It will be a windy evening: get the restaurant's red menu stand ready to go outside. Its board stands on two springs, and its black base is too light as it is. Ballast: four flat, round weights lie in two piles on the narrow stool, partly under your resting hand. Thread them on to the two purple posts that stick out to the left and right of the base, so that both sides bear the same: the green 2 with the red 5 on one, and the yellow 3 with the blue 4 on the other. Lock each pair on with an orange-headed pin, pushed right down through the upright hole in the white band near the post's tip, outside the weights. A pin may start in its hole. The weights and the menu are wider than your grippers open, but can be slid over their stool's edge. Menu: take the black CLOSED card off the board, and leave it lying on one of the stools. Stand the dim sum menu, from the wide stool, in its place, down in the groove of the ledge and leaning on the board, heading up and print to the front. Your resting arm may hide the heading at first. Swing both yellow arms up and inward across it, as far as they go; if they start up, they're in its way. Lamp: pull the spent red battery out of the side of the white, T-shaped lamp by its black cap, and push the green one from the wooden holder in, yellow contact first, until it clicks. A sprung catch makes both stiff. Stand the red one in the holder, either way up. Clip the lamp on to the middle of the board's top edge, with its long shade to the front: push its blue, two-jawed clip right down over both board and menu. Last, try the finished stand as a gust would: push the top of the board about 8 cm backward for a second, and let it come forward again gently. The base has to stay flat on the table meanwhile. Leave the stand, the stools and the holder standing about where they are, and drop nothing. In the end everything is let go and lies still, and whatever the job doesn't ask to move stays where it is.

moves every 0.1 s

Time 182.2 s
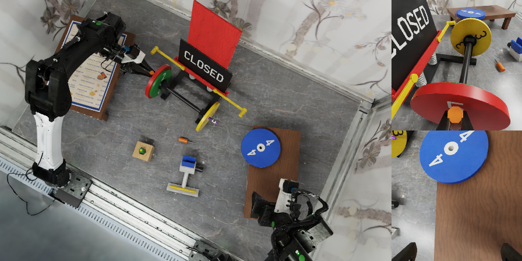C580 R553721240490581557597520489088 L463728340583534456454498411013

L500513499
L500514499
L500515499
L500513499
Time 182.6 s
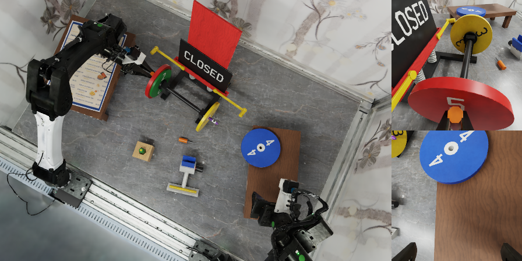C580 R553721240490581557597520489088 L463730340583534456454498411013

L500511499
L500508499
L500506499
L500506499
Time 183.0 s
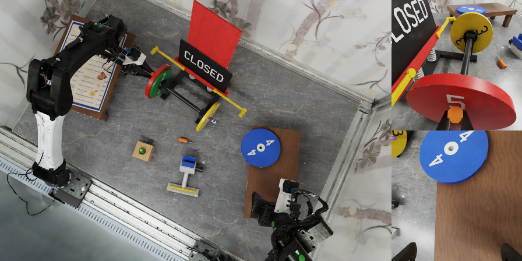C580 R553721240490581557597520489088 L463732340583534456454497411013

L500506499
L500505499
L500503499
hold
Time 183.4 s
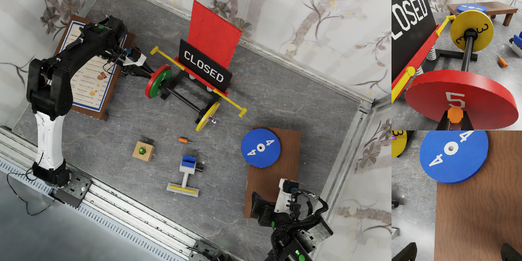C580 R553721240490581557597520489088 L463733340583534456454498411013

hold
hold
hold
R504501502498502494500 L499500498499500501514
R509502504495505488500 L498500497499500501506
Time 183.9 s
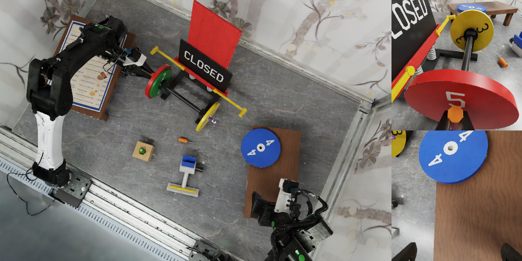C580 R553721240492582557598518489088 L463733339583534456454497411018

R506501509494504481500 L496492498498500501505
R502500511494504477500 L496482499
R499499514494503474500 L493468504
R500498515495504473500 L490458508500500499500
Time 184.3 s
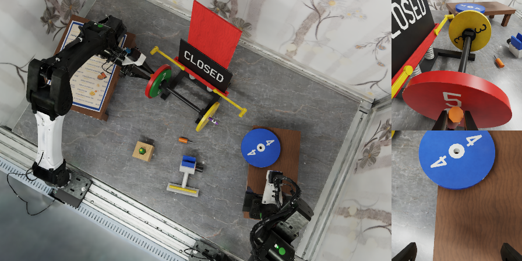C580 R549721245506585552600497493088 L462730340582535455454495411019

R502498516495505473500 L489456510502500498500
R504498516496505472500 L488464508
R504497516497505472500 L491481502
R504495516499505472500 L495491499
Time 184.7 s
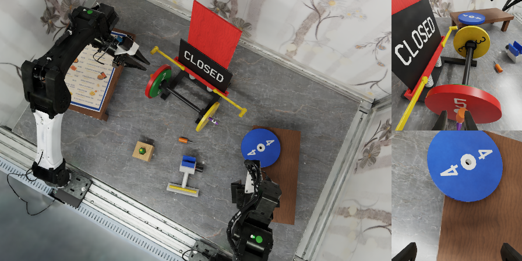C580 R544722251524584548596472500088 L459720343583535457454498411019

R504495515500505472500 L497496497
R503496515500505471500 L498496499
R502497514501505471500 L499495501
R501495514502504471500 L499495501
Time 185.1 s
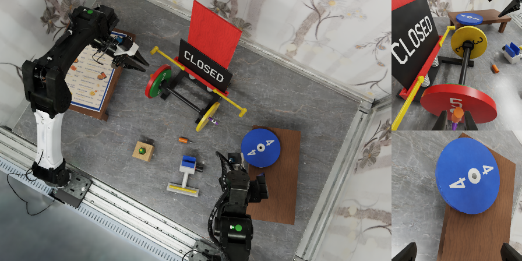C580 R539722255543577547586449506088 L459720342582535455454496412019

R501494513503504471500 L499496502
R500492513503504471500 L499497502
R499492513504504472505 L500498502
R498492512504504472505
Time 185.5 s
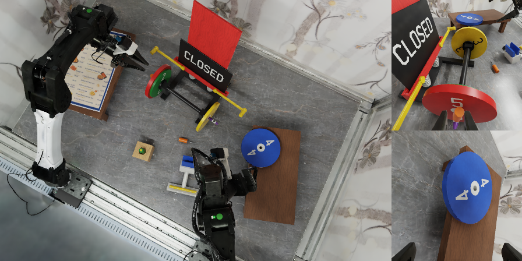C580 R535723260559566548570429511091 L459719342582535456454497412019

R497492511504503471500
R495492510504503471500
R495491509503502471500
R494491509503502471500
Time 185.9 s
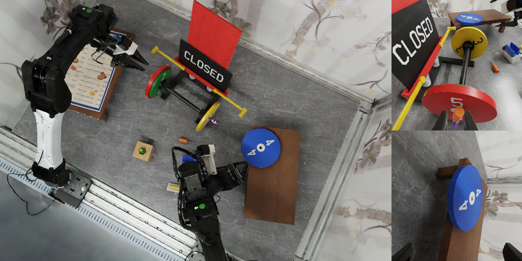C580 R530724263571550549550415515092 L459719342582535456454497412019

R492493510502501472500
R490495509502500475500
R494494506503501481500
R501493506504502484500
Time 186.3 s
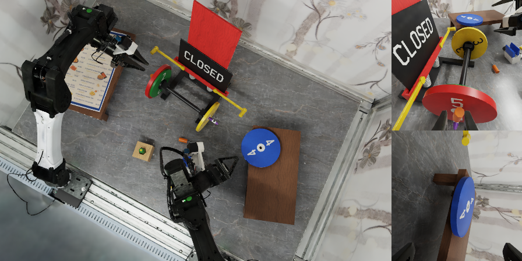C580 R526725267578537551532407518092 L459719342583535456454497411019

R507495507504503485500
R507496505503503487500
R509496504503503490500
R510494502504503493500
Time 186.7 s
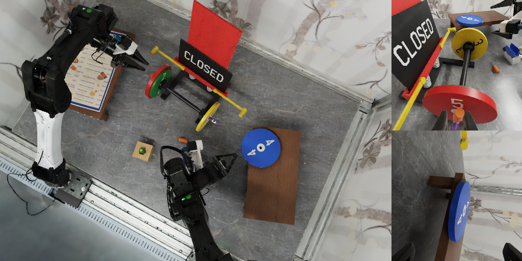C580 R526726269580530553524405518092 L459719342583534456454497411019

R513496501503504494500
R514498500502504495500
R513499501502504495500
R512499500502504496500
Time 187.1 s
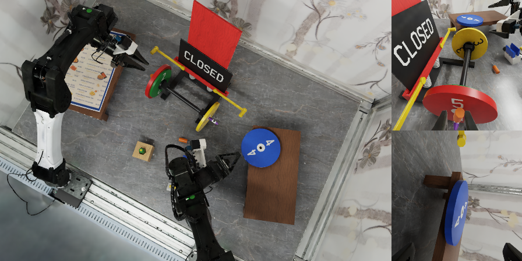C580 R529727270581528552522404518092 L459719343583534456454497411019

R509499500502503496500
R507498499502503497500
R505498498502503497500
R505498498501503497500
